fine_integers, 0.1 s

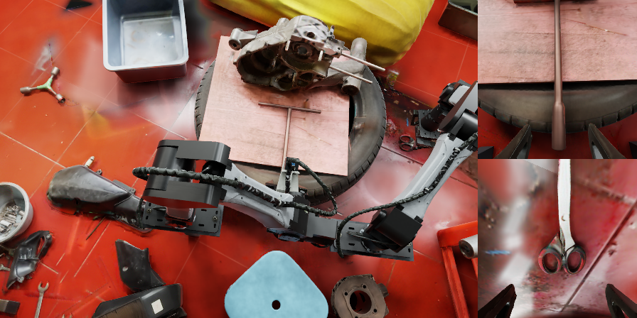R 407 -473 62, 0 1 -100, -100 0 0, 92. L 102 -7 272, 71 -1 -71, -2 -100 0, 59. Camera -142 80 1066, 36 4 -93, 12 -99 0
40655,-47299,6172,-22103,22201,183,9182,10166,-652,27227,28988,-370,11967,5902

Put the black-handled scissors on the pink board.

40535,-47220,5965,-22144,22234,202,9296,10143,-640,26963,29019,-388,11931,5806
